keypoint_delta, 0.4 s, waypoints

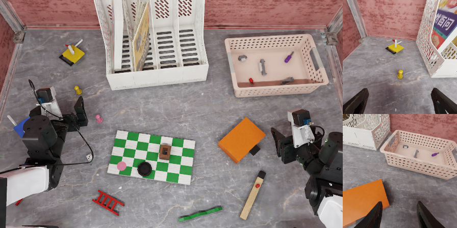R 304 739 295, -24 48 84, 95 -8 31, 52. L -317 742 380, -6 32 95, 100 -5 8, 94. Camera 847, -1 91 42, 100 1 0

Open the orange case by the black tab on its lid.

R491539476453535406412548451
